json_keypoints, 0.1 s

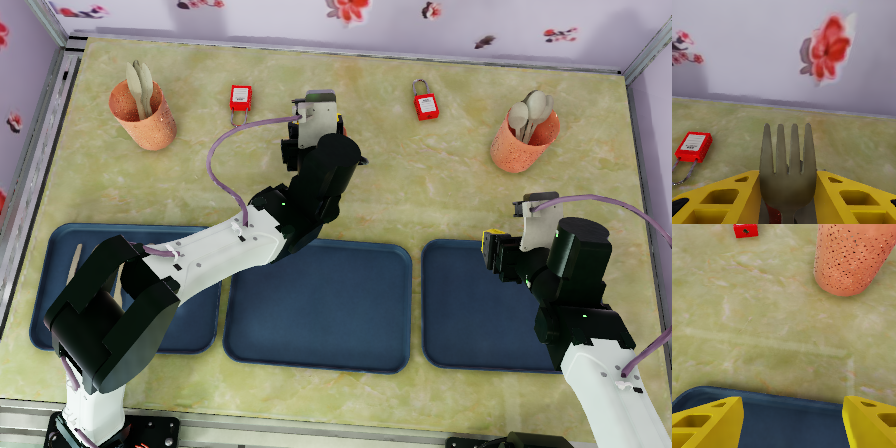R 338 -289 116, 73 11 -68, 16 -99 0, 52. L 492 30 166, 95 11 -29, 11 -99 1, 26. Camera 57 -23 879, 34 1 -94, 7 -100 1
{"right": {"points": [250.8, -303.0, 197.5, 332.5, -253.6, 116.3, 343.8, -324.9, 116.4]}, "left": {"points": [377.7, 16.7, 201.3, 494.5, 6.6, 166.7, 489.2, 52.5, 166.3]}}

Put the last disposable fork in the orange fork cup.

{"right": {"points": [250.8, -303.1, 197.5, 332.5, -253.5, 116.3, 343.8, -325.3, 116.5]}, "left": {"points": [372.8, 8.9, 182.9, 488.6, 13.4, 150.3, 486.2, 33.2, 150.4]}}
